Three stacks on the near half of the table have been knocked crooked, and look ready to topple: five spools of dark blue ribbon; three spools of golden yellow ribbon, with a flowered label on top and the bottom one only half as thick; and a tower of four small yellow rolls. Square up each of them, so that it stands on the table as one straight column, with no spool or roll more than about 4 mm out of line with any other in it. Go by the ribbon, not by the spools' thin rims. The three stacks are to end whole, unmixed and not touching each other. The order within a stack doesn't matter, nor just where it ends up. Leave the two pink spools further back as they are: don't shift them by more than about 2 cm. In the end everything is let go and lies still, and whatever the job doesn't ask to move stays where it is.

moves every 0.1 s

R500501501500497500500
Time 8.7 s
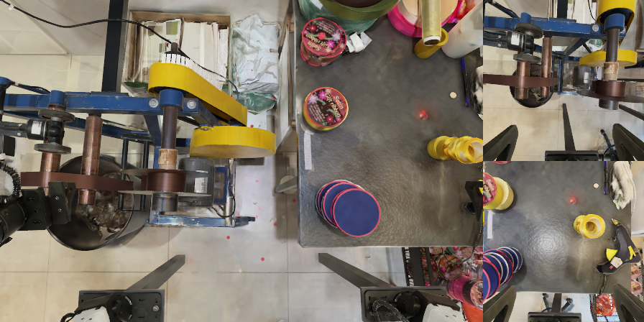C582 R614646262498589546600501502094 L418648261502590543600497503094

R500502503500494499500
R501504507500489499500
R501507510499484499500
R502509515499479500500
R502510517500475500500
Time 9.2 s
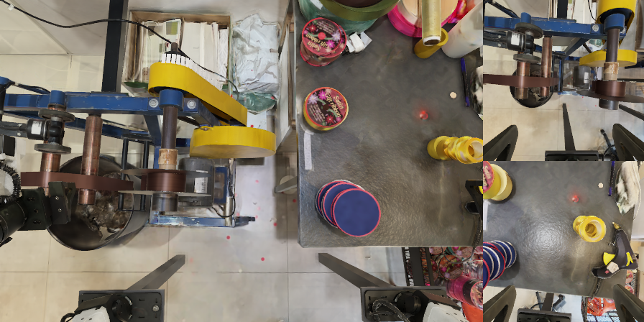C582 R617650264494591542599500514094 L418648261502590543600497503094

R503509518502473501500
R503506519503471501500
R503505519505471501500
R503505520505470501500
R503507518505470502500
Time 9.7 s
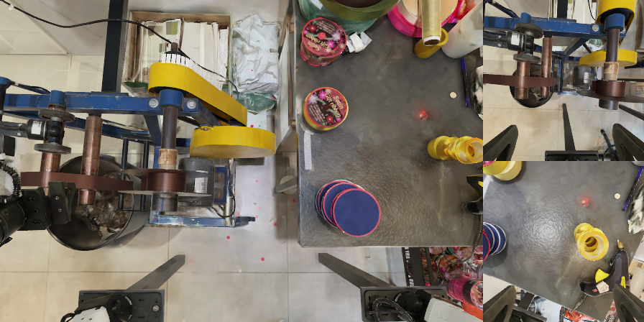C582 R622657270483592536591500542094 L418648261502590543600497503094

R504508517505471502500
R503509515504471502500
R502510513503471502500
R502510512503471503500
R501512510502471504500
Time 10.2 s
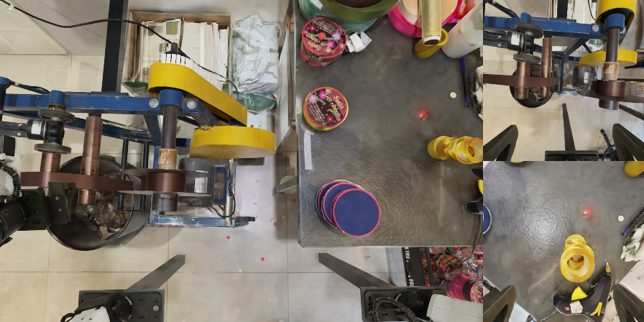C582 R627664278474591531573497568094 L418648261502590543600497503094

R501514507501472505500
R500514506501473505500
R496508501500479505500
R495505500500482505500
R494503499500484506500
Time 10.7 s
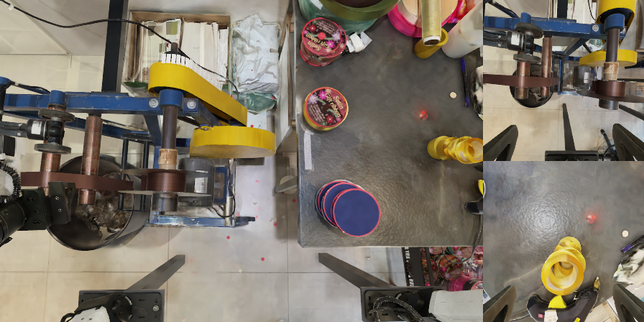C582 R631670282468592524554497584094 L418648261502590543600497503094

R495504499500485506500
R494504497499488507500
R494503496498490507500
R493501497498492507500
R494502498498492507500
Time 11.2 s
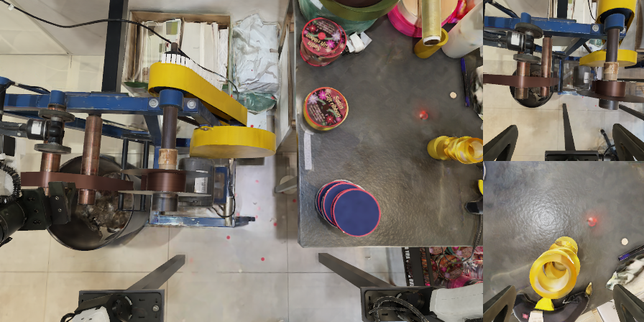C582 R633673284466592521542495591094 L418648261502590543600497503094

R493502497497493507500
R493502496497495508500
R493501495497496508500
R492499494497497508500
R491497494497498507500
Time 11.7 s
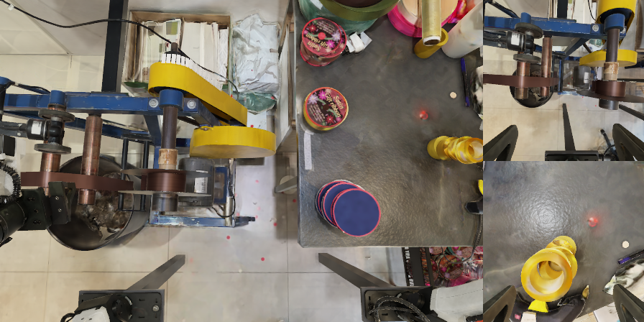C582 R634675285464592519537495593094 L418648261502590543600497503094

R490496494497499507500
R490496493497499507500
R490496494497499507500
R491497494497499507500
R493499494497500505500
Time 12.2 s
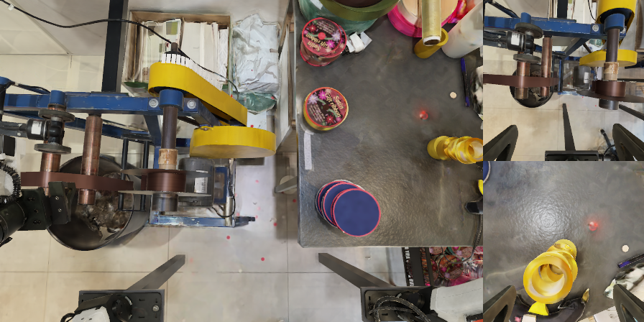C582 R632675286461590519537496593094 L418648261502590543600497503094

R495500493497500504500
R495499492497500503500
R496500492496500502500
R496500492496500502500
R496500492496500502500
R496500492496500502500
R496500492496500502500
R496500492496500502500
R496500492496500502500
R497503494497500501500
R498506495
R498513497
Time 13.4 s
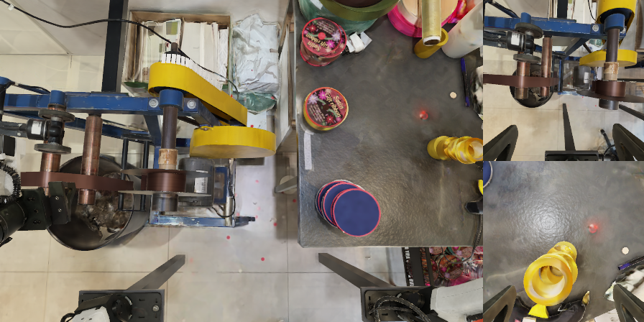C582 R632675286459589519537497593094 L418648261502590543600497503094

R499520498498500500500
R500528500
R502531505502500498500
R506527512507500496500
R509523519511500493500
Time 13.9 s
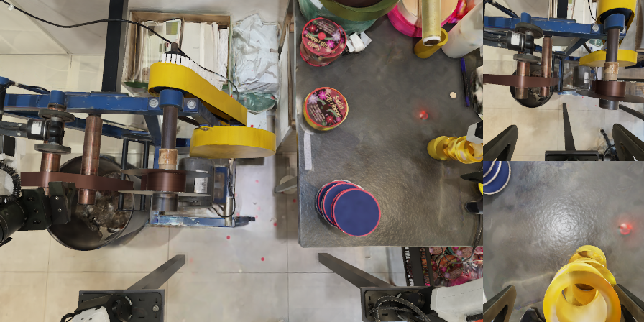C582 R628684279452588508536512592094 L418648261502590543600497503094

R511521521512500492482
R512522520510500492482
R512520518507500492474
R512519514505500492483
R512518512504500492480
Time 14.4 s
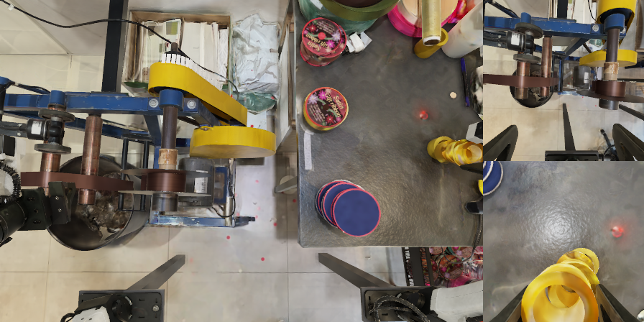C582 R628684281452587514537506593061 L418648261502590543600497503094

R512518512504500491488
R512518512504500491492
R513518512504500491495
R512517512504499491509
R512516512504499492509
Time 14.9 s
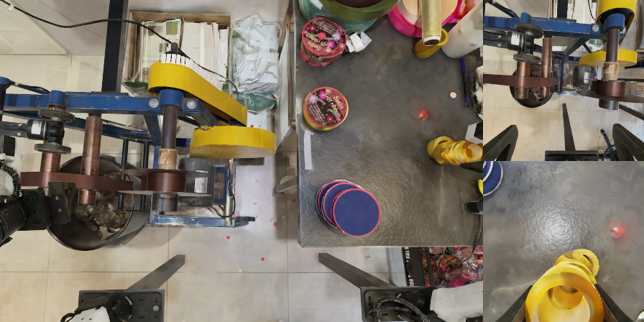C582 R628685281451586514537506593054 L418648261502590543600497503094

R516515514505499491526
R520514515507499489520
R526514514507500489510
R531513514507502489500
R535513512507507489500
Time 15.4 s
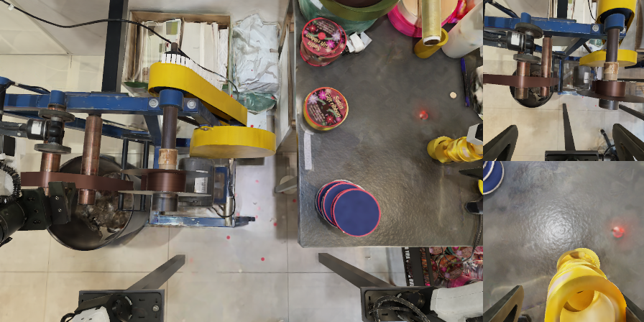C582 R629685280451586515537505593079 L418648261502590543600497503094

R539514510507511489500
R536513509507516489500
R531510506506519490500
R523506506507523490507
R522495515513525488507
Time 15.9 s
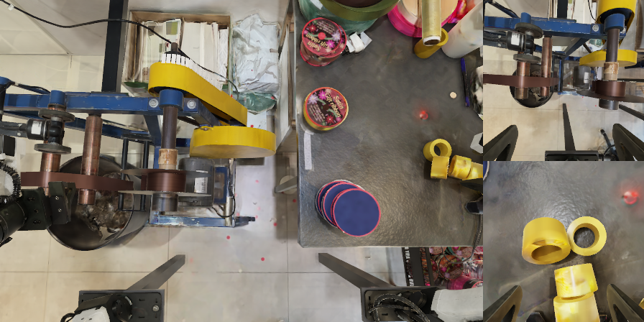C582 R633692273453587515553514583084 L418648261502590543600497503094

R523483522519527485506
R524477527521528484500
R523478529521529485500
R522481530521530486500
R520481531521530486506
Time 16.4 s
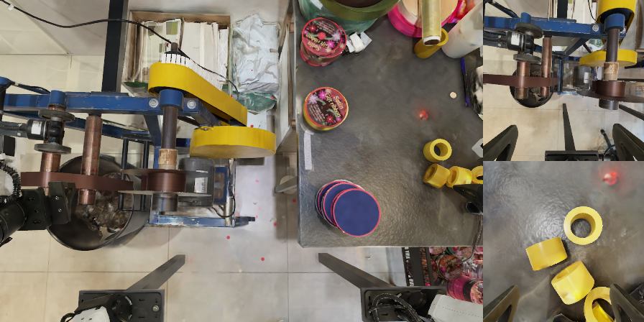C582 R632691270465589530578509562089 L418648261502590543600497503094

R519479532522530486506
R518476534523529485500
R517475535524529486500
R517474535525529486500
R517473536525529486500
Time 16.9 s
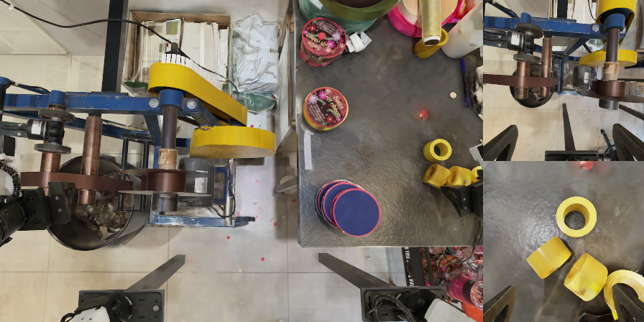C582 R629693267481590540594504535093 L418648261502590543600497503094

R517471537526530487500
R518470538528530487500
R519469538529531488500
R519467539531531488500
R519464541532531489500
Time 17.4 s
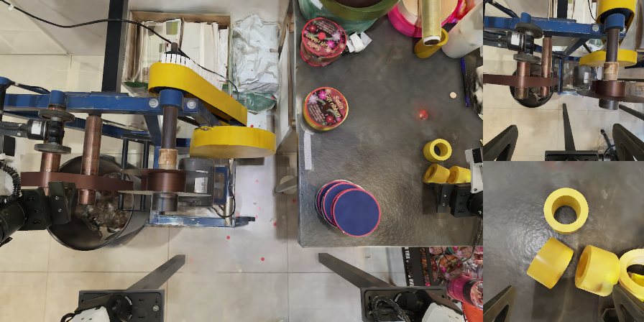C582 R626696266500588547600498505093 L418648261502590543600497503094

R518463541534531489500
R517461542535531490500
R516461541536531491500
R516461542537531493500
R515462542537531494500
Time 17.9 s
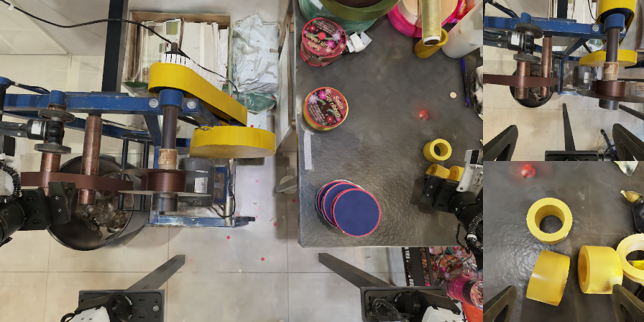C582 R625698268518583553597492478093 L418648261502590543600497503094

R514463544537529494500
R513465544536528494500
R514463548535524494500
R514461548534520494500
R513458545532516495500
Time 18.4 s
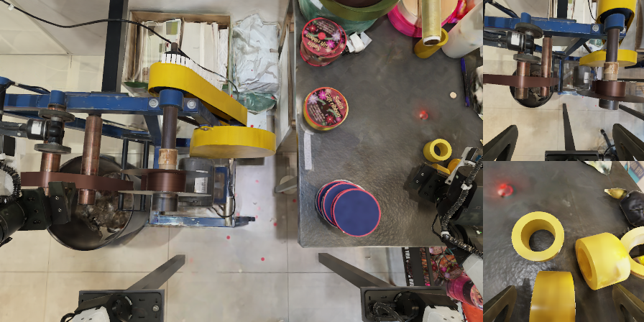C582 R625702272536576554589491455093 L418648261502590543600497503094

R512458542530512495500
R510459541528509495500
R509459542528507495500
R509458543527506496500
R509456543527505496500
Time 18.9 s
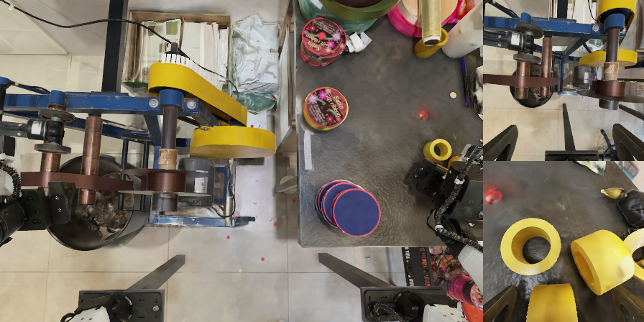C582 R627705274540574553586490449093 L418648261502590543600497503094

R509454543527504496500
R509452543528504496500
R509450543528504496500
R509449542528504496500
R508449542528504496500
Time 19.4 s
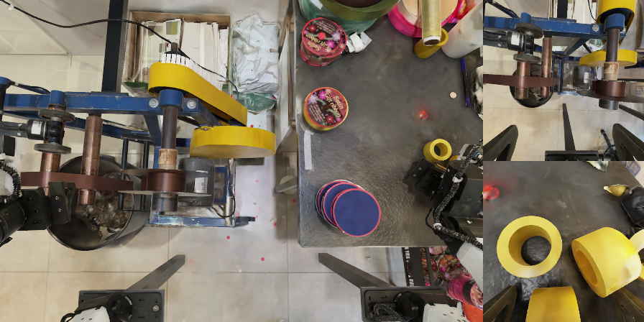C582 R627706275540575552586489449093 L418648261502590543600497503094

R508449542528504496500
R508449542528504496500
R508451539527504496500
R507458533524503497500
R505466527521502498500
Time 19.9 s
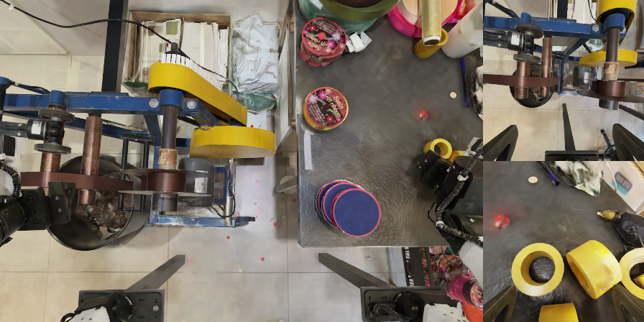C582 R629700280544569558584492446093 L418648261502590543600497503094

R503471523518501498500
R502474520516501499500
R501478517513500499500
R500482514511500500500
R500485511508500500500
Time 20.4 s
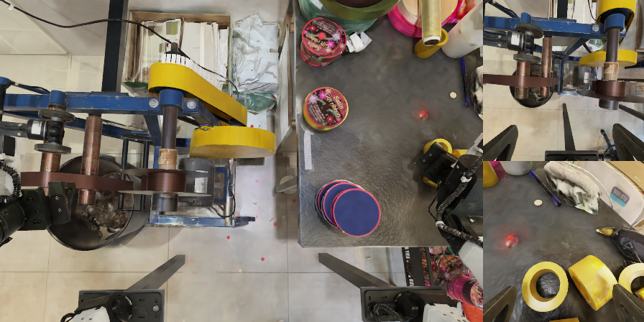C582 R630696284545562564583497444093 L418648261502590543600497503094

R500489508506500500500
R500493505504500500500
R500496503
hold
hold
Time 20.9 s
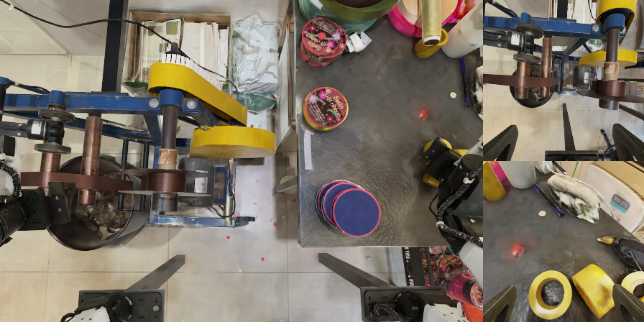C582 R630693285546558567583499444093 L418648261502590543600497503094

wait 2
R499499498498499500500
R499498497497499500500
R498495497495497500500
R497497495491495500500
R495500494486492500500
